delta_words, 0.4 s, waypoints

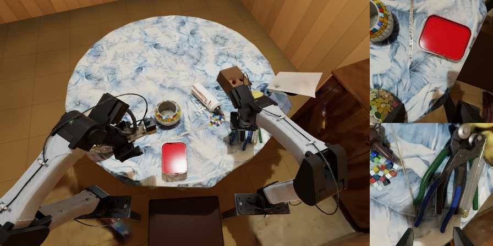R 250 752 388, 16 95 28, 99 -14 -10, 45. L -143 639 250, 37 91 16, 40 0 -92, 61. Camera 867, 2 89 46, 100 -2 0

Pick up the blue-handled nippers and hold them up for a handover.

R right 50 down 15 away 40 tipnear 7 cw 18 tipleft 10 close 1 L right 1 tipaway 0 open 1
